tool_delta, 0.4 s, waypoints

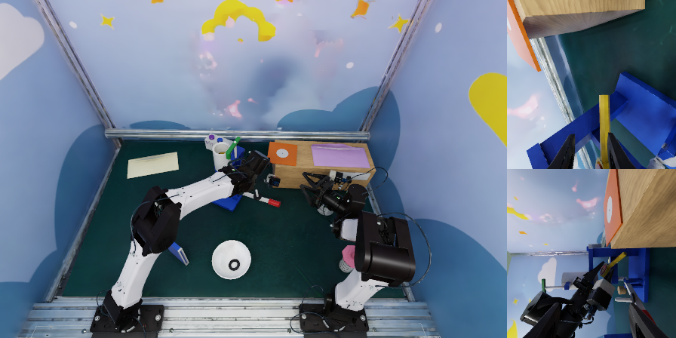R 195 697 520, -70 4 71, 2 100 -4, 66. L -2 744 602, 5 63 77, -22 76 -61, 31. Camera 880, 2 77 63, 100 -2 0

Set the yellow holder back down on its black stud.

R500500500500500500501 L498511513498497500499
